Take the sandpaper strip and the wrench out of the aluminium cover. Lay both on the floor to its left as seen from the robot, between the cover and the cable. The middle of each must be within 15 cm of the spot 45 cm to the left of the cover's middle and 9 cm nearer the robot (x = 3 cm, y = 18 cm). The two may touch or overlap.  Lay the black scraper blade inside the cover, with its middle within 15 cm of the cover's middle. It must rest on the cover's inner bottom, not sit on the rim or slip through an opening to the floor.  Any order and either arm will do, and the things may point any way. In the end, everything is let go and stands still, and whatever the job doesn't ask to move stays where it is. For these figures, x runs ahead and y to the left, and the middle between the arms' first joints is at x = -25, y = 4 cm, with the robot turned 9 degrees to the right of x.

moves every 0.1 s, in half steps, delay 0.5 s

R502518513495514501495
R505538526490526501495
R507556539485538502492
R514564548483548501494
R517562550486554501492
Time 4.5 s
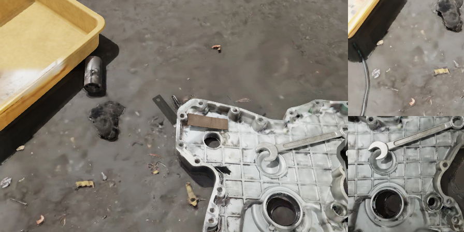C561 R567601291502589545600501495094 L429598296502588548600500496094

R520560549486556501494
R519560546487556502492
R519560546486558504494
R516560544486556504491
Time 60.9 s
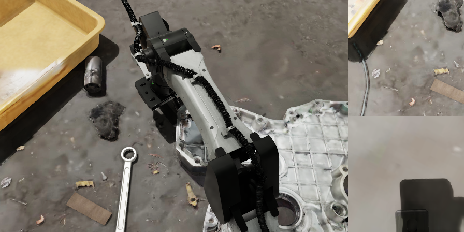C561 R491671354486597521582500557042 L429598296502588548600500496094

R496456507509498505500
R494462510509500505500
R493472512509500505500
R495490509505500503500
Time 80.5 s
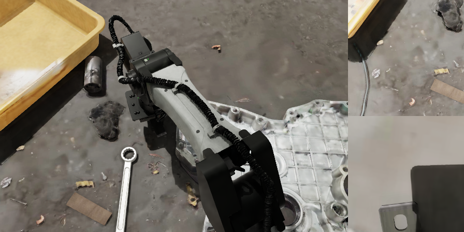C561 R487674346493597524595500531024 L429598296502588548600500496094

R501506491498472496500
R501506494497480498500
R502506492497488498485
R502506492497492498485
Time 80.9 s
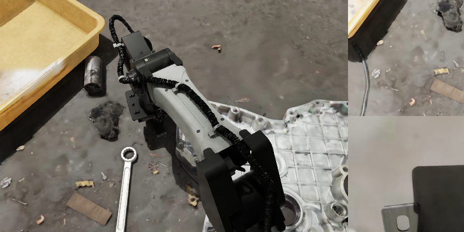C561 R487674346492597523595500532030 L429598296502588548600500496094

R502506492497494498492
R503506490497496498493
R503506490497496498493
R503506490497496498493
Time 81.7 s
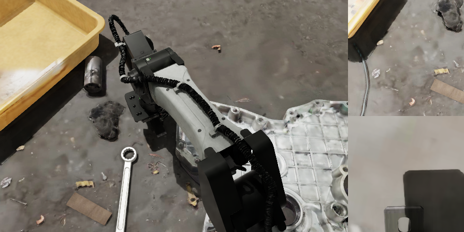C561 R487674347490597523590500543022 L429598296502588548600500496094

R503506490
R503506490
R505506491
R505506491
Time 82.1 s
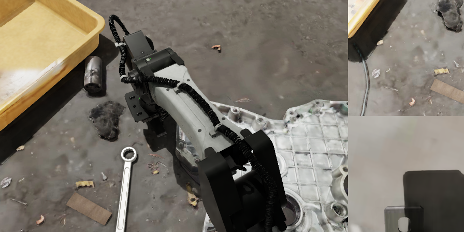C561 R487674347489597523590500544022 L429598296502588548600500496094

R505506491
R503506490
R505506491
R505506491
R505506491
R503494490
R501482491
R501470491
R500458493
R499442490
R498426492
R497402489503502502490
R498388487505504503490
R500380481505506503490
R502370478505506503490
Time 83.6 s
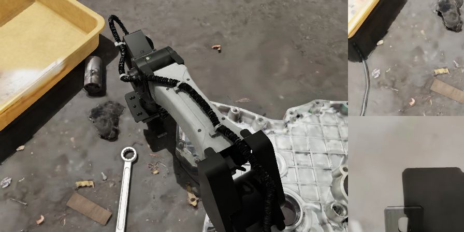C561 R487674345491598520590499544022 L429598296502588548600500496094

R500388484508506502490
R501414487508506502490
R502446485503506502490
R500448488503504502490
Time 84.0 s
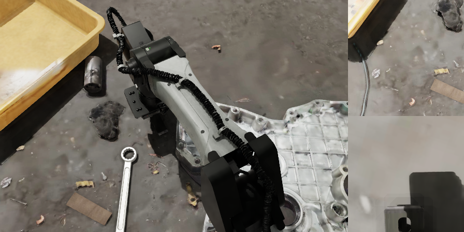C561 R488667345491598519590499544022 L429598296502588548600500496094

R498446492505504503490
R496444495508504502490
R494450499510504503490
R493458500507502504490
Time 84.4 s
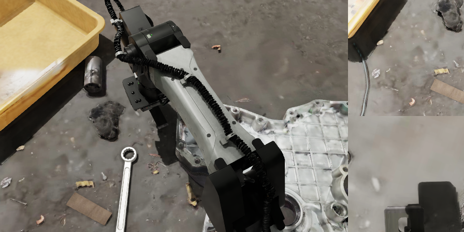C561 R488659344491598520590500543022 L429598296502588548600500496094

R495462501508500502490
R495466501508500502490
R497484501
R502496501
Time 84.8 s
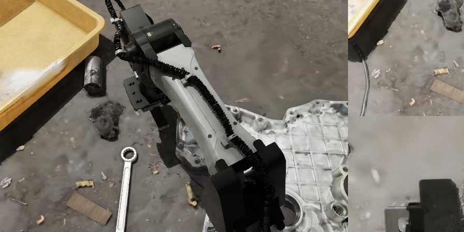C561 R489657343492598519591500541022 L429598296502588548600500496094

R503504502
R503504502
R503504502
R503504502
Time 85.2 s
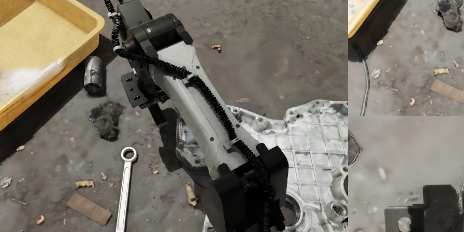C561 R488652342490597521591500541022 L429598296502588548600500496094

R503504502
R502504501
R502504501
hold
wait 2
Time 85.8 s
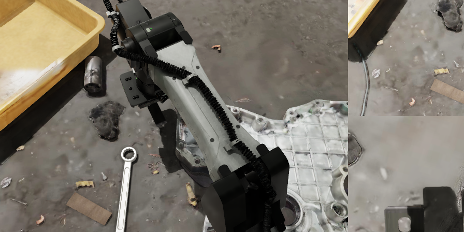C561 R488652342490597522591500541022 L429598296502588548600500496094

R498498503
R528498496500504500490
R558498488500510500490
R554492490502510501490
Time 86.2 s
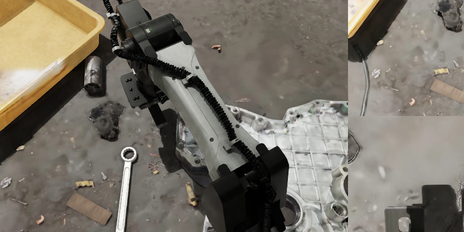C561 R488653342491597521591500541022 L429598296502588548600500496094

R560478508509514505490
R567482516509516505490
R580498503501518503490
R585502497499518502490
R586500495499518502490
